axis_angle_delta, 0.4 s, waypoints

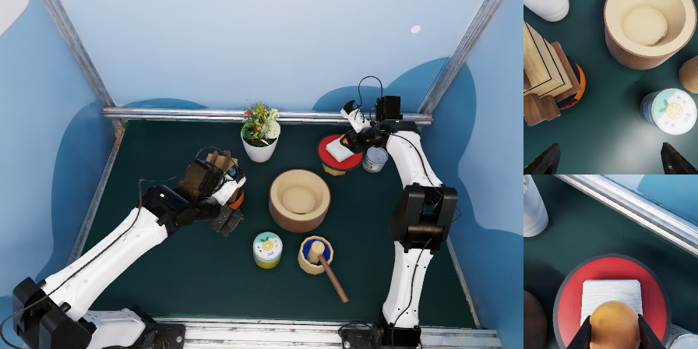R 574 -261 153, 54 37 -76, 58 -82 1, 35. L 283 101 200, 42 -35 -84, -65 -76 0, 86. Camera -80 7 901, 56 1 -83, 3 -100 1

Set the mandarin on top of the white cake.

right position: 0.4 0.3 -2.6; rotation: 0.06 0.99 -0.08 0.9; gripper: 2.9
left position: 0.0 0.0 0.0; gripper: 8.6
